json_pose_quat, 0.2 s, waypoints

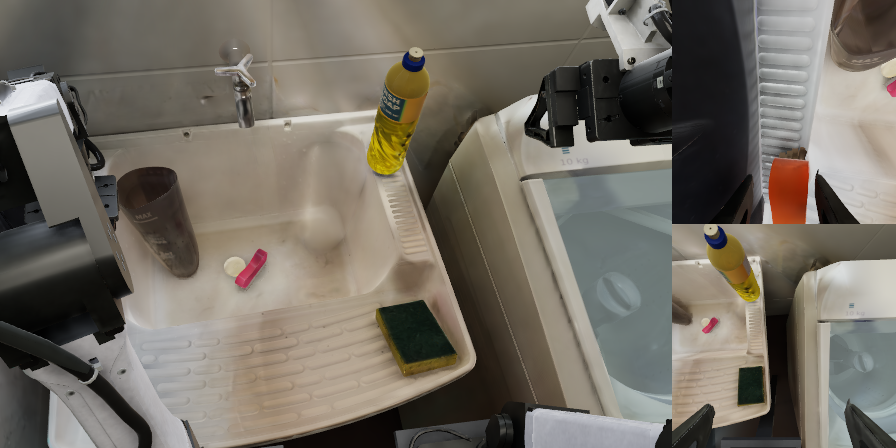R 273 -224 567, 48 -1 -88, 1 -100 2, 92. L 347 326 279, -1 14 -99, 14 -98 -14, 43. Camera -18 92 902, 49 -16 -86, -13 -99 11
{"right": {"position": [0.273, -0.224, 0.567], "rotation": [0.010, 0.968, 0.010, 0.249], "gripper": 0.092}, "left": {"position": [0.347, 0.326, 0.279], "rotation": [0.071, -0.995, -0.069, 0.001], "gripper": 0.043}}

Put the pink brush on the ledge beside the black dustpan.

{"left": {"position": [0.347, 0.326, 0.309], "rotation": [0.070, -0.995, -0.070, 0.003], "gripper": 0.044}}
